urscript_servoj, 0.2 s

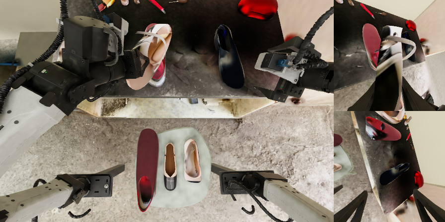R joints -6 77 80 -59 -26 -79, 332 -268 271, 54 39 -74, 84 -26 48, 93. L joints -28 90 77 -29 10 -29, 385 73 231, 56 -49 -67, -21 -86 46, 41. Camera 135 2 638, 23 -1 -97, -2 -100 1
servoj([-0.0965, 1.3388, 1.3889, -1.0283, -0.4526, -1.3744]) # right
rq_move(2) # right
servoj([-0.4893, 1.5794, 1.3417, -0.5048, 0.1692, -0.5088]) # left
rq_move(144) # left

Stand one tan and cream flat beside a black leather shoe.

servoj([-0.0438, 1.3519, 1.1949, -0.5604, -0.6784, -1.5051]) # right
servoj([-0.5009, 1.5306, 1.3461, -0.5358, 0.0613, -0.1491]) # left
rq_move(214) # left
